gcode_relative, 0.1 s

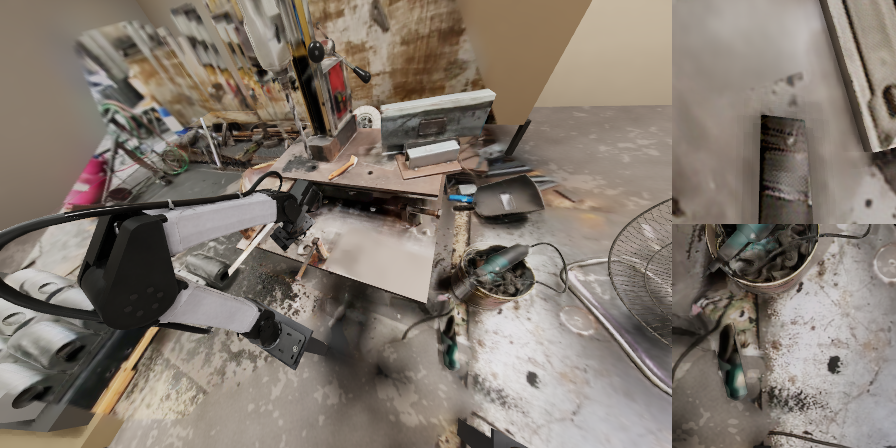R 277 -357 300, 46 -1 -89, 1 -100 1, 92. L 279 385 70, 18 53 -83, 95 -30 2, 85. Camera 53 3 549, 49 41 -77, 42 -88 -21

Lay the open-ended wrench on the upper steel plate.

T2 G91 G1 X1.6 Y3.2 Z-7.2 A0.1 B-0.4 C0.4 S85.2
